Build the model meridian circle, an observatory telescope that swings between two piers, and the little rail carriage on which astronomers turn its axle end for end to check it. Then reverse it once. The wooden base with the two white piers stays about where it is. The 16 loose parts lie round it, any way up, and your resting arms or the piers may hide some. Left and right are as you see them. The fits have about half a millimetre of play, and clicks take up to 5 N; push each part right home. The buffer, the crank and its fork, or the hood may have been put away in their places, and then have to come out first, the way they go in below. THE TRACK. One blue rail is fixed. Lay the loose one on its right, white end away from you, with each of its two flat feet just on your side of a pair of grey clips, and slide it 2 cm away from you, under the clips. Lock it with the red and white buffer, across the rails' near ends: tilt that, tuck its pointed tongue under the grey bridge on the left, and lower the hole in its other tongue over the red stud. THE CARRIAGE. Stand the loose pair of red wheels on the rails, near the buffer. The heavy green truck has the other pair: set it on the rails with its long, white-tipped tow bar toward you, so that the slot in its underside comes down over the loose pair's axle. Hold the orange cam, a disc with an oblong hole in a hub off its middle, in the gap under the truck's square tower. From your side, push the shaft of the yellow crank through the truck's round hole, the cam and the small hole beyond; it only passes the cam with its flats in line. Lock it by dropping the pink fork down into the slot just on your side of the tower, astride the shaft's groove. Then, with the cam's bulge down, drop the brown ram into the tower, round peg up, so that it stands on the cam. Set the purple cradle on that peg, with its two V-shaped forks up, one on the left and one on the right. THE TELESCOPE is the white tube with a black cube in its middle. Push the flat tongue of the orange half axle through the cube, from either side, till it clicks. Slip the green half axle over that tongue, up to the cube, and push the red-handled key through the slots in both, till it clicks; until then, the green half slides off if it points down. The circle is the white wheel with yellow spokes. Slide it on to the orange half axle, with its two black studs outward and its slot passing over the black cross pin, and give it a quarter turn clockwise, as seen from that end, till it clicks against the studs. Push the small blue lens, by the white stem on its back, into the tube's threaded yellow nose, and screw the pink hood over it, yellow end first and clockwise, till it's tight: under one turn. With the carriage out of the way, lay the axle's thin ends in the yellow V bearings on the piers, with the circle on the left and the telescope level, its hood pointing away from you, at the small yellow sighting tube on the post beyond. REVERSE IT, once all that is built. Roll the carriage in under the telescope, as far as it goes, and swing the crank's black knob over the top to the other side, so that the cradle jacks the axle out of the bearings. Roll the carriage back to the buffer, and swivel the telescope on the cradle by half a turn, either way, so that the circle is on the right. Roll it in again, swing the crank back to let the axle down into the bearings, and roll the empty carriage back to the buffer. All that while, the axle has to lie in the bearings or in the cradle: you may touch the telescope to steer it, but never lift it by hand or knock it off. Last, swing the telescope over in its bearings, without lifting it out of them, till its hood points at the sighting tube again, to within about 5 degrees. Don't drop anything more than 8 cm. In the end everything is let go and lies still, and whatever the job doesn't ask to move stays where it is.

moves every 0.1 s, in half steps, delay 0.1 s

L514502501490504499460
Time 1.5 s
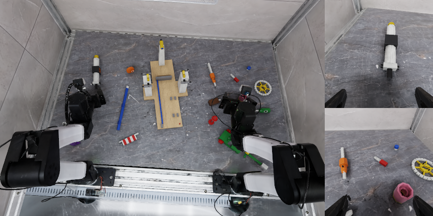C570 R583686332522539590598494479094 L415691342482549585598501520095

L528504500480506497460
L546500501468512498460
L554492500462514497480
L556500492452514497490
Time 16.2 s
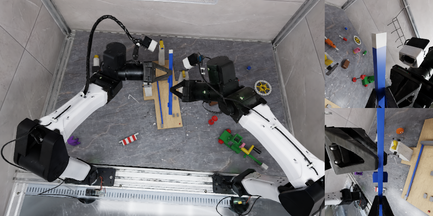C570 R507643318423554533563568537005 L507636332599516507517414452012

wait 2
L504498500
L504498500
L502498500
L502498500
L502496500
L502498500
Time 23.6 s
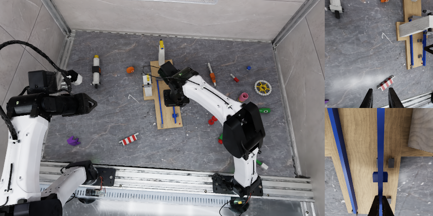C570 R512693325494600507599506511005 L435659312537586535592460500022

R522524474491500487495 L502496502
R522524474491500487495 L502496502
R520522475491500489495
R515516481493500490495
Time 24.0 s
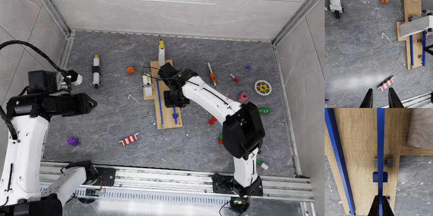C570 R513695324496600506599504511005 L435659312537586535592460500022

R509508489496500494495
R506504494
R504502498
hold
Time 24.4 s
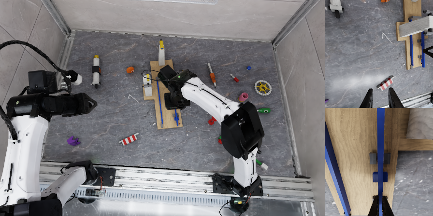C570 R514696322499600504599501511005 L435659312537586535592460501022

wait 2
R500506500
R500512498
R500518498
R496520502
R494520504
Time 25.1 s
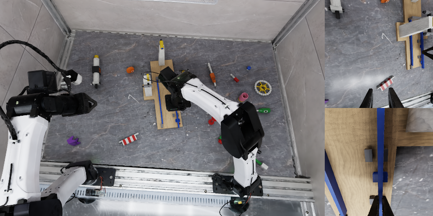C570 R515698320500600502599499511005 L435659312537586535592460500022

R492522507502500502495
R494522504
R494520504
R494520504
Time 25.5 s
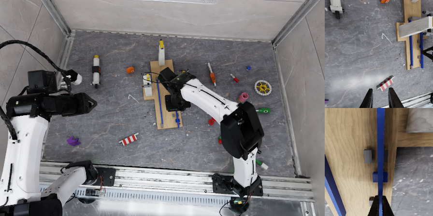C570 R515698320501600503599499511005 L435659312537586535592460500022

R494520504
R493520513
R495520520
R494518528
R488518533502500504495
R491516537
R492514535
R496504534504500504495
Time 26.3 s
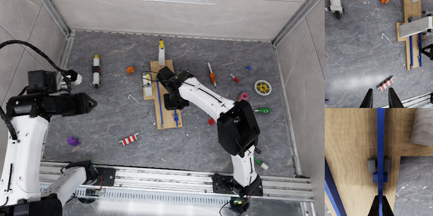C570 R514700323501600503599499511005 L435659312537586535592460500022

R496504534504500506495
R496504534506500506495
R495502540506500506496
R495502540506500506496
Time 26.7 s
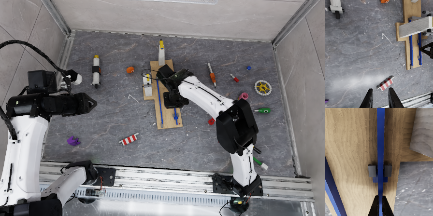C570 R514700325501600503599499511005 L435659312537586535592460500022

R495502538506500506496
R496502530506500506496
R496502528506500506496
R496502528506500506496
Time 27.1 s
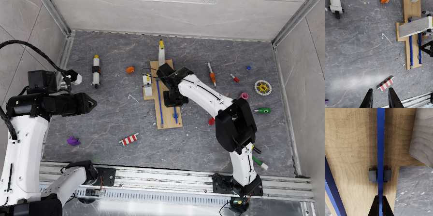C570 R513700326501600503599499511005 L435659312537586535592460500022

R496502528506500506496
R496502526506500504496
R496502522508500503496
R497502518506500502496
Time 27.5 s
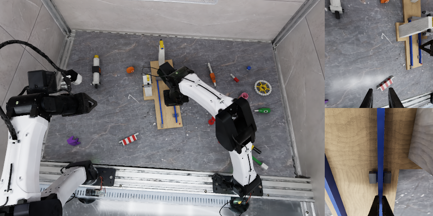C570 R513700327499600503599500511005 L435659312537586535592460500022

R497502518506500502496
R497502516506500502496
R497502516506500502495
R497502516506500502495
R497502516506502502495
R497502516506502502495
R497502516506500502495
R497502516506500502495
R495502516506500502495
R497502516506502502495
R499502510504500502495
R500502504502500500495
R502502498498500500495
R502502496
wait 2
R502502498498500500514
R502502498498500500511
R502500496498500498508
R503490486
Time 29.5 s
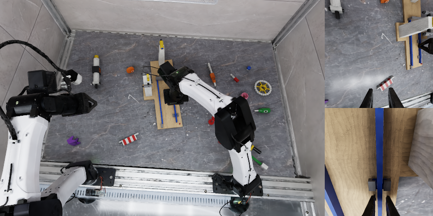C570 R514702329499600504599501511016 L435659312537586535592460500022

R499484480
R499484482
R499484486
R497484490
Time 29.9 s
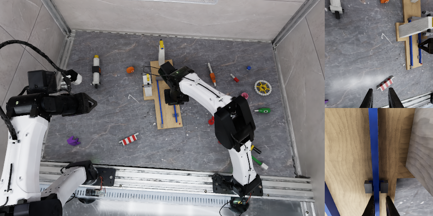C570 R514702329500600503599500510016 L435659312537586536592460500022

R497486492
R496486496
R496488500
R496488502
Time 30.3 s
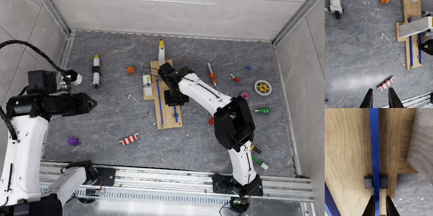C570 R514702327501600501599499511016 L435659312537586536592460500022

R496488504
R496490504
R498494502
hold
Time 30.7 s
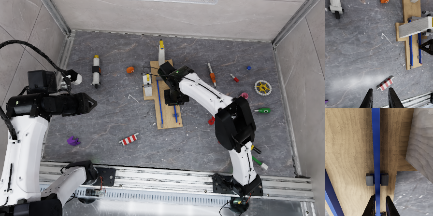C570 R514700328500600503599499511016 L435659312537586536592460500022

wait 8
R500504498
R500486498
R500468498
R497446486500492502530
R494428474500484502530
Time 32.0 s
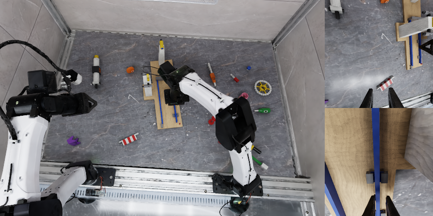C570 R514699327500600502599499511023 L435659312537586536592460500022

R496420448500470504516
R497424430500458504500
R499442422498450504500
R498464420494446502500
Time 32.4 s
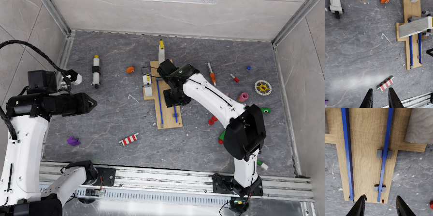C570 R513686321497600506597502524045 L435659312537586536592460500022

R489484435494444502500
R484496443494442502500
R478500449494442504500
R477500452496442504500
